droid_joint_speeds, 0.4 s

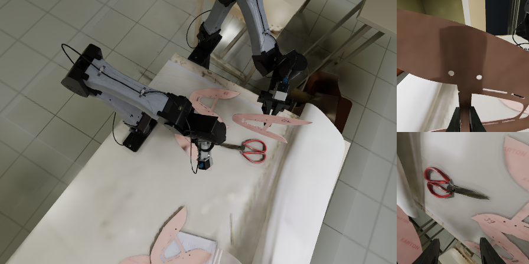R joints 10 74 53 -40 -15 81, 299 -163 135, 42 34 -84, -80 -30 -52, 49. L joints -22 111 69 33 55 14, 417 -56 211, 21 -97 -10, -97 -21 -9, 13. Camera 342 -362 787, -16 26 -95, 85 53 0

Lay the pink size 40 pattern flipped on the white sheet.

[-0.24, 0.02, -0.08, 0.51, -0.58, -0.30, 0.37, -0.01, 0.12, -0.05, 0.51, 0.01, -0.29, 0.94]
